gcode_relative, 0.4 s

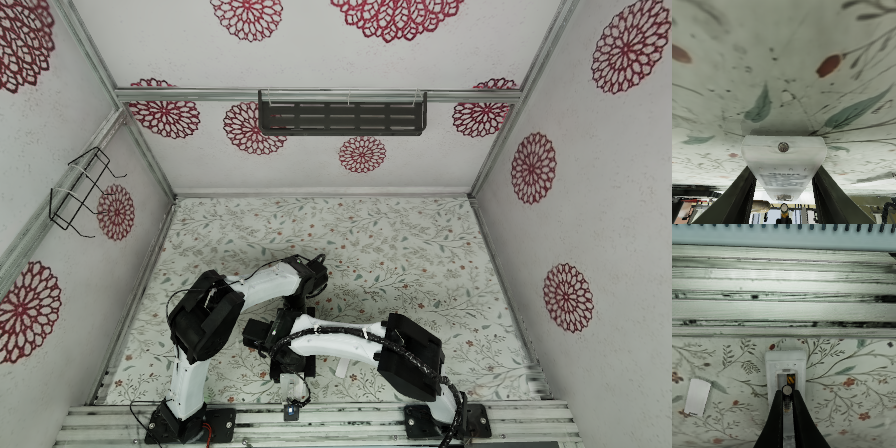R 91 61 57, -16 1 -99, -3 100 2, 9. L 201 65 18, -36 0 -93, 3 -100 -2, 49. Camera -107 -26 915, 62 -2 -78, -2 -100 1

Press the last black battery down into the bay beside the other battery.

T1 G91 G1 X0.1 Y-0.4 Z0.4 A0.3 B-0.2 C0.0 S0.0
T2 G91 G1 X0.0 Y0.0 Z0.0 A0.0 B0.0 C0.0 S34.9
